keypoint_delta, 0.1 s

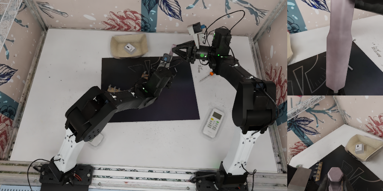R 145 702 536, -95 15 27, 30 47 83, 19. L 114 796 495, 35 43 83, 92 0 -39, 5. Camera 891, 2 91 42, 100 -2 0

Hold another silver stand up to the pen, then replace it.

R500500500504506511496494489 L494498495497498503505498500
